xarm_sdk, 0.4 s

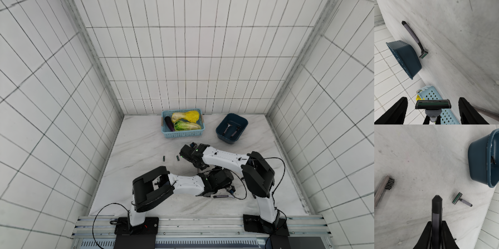R 314 -59 90, 51 -38 -77, 41 -68 61, 12. L 250 -104 85, 73 -34 -60, -35 57 -74, 61. Camera -118 61 892, 65 0 -76, 0 -100 -1
right.set_servo_cartesian([313.6, -58.7, 90.3, 141.9, -11.0, 39.3])
right.set_gripper_position(113)
left.set_servo_cartesian([249.9, -104.4, 84.6, -128.9, 17.4, -128.6])
left.set_gripper_position(567)

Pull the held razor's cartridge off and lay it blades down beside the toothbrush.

right.set_servo_cartesian([313.6, -58.7, 90.3, 142.0, -11.0, 39.2])
right.set_gripper_position(0)
left.set_servo_cartesian([250.2, -104.4, 84.2, -129.1, 18.0, -129.1])
left.set_gripper_position(173)
